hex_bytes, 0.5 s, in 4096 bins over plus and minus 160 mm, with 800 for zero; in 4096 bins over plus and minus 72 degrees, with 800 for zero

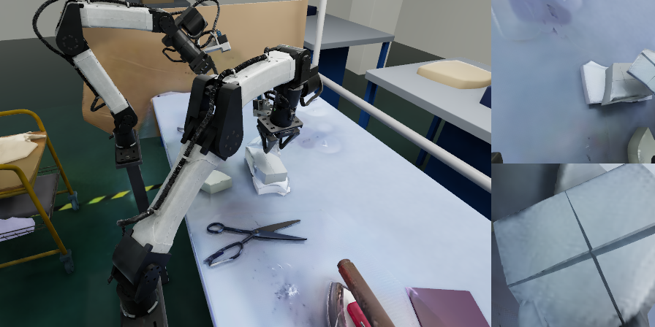R 75 445 689, -14 98 14, 86 5 52, 45. L -90 354 938, 69 67 -27, 4 -41 -91, 94. Camera 570, 0 59 81, 100 0 0

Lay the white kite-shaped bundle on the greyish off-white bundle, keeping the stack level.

7DD8048A78057F87FB928800800800800800800000
